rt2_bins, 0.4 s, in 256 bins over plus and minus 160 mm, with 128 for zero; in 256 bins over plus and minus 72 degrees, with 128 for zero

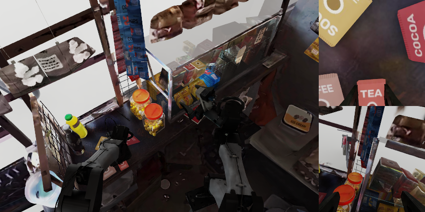R 316 -234 315, 90 44 2, 42 -87 24, 92. L 289 105 14, 24 6 -97, 15 -99 -2, 39. Camera -112 41 970, 53 -18 -83, -34 -94 -1

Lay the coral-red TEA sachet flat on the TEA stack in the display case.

0 100 178 119 107 101 170 0 134 112 190 112 125 147 177
